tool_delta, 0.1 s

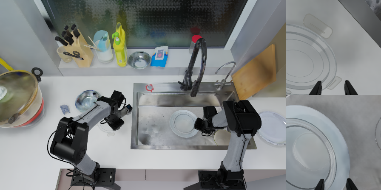R 334 1070 417, -12 95 30, 90 23 -37, 32. L -162 907 362, 1 100 0, 67 -1 -75, 34. Camera 1167, -1 85 52, 100 2 0

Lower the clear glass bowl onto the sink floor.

R502492501503502499501 L500500500500500500501
